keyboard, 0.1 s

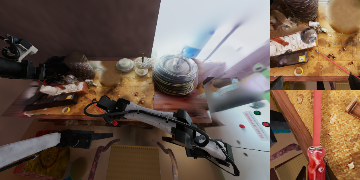R -193 536 91, -52 85 -9, 54 41 74, 26. L -429 260 234, 1 89 46, 100 0 -4, 92. Camera 559, -2 87 49, 100 3 0

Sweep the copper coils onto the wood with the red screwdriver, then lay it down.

R> a6 r1 w1 e5 j1 x26
